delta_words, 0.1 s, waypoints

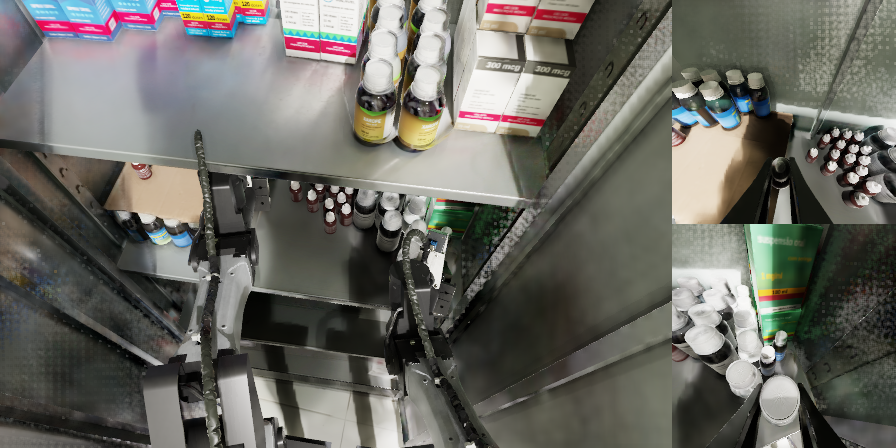R 179 721 331, 41 45 79, 91 -12 -40, 36. L -167 635 479, -6 39 92, 100 1 6, 18. Camera 843, 0 87 50, 100 0 0

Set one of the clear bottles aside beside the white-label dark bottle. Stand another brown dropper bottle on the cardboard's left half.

R left 20 down 11 near 24 tipnear 1 cw 1 tipleft 4 close 7 L left 52 down 4 away 14 tipnear 2 ccw 9 tipright 1 close 7
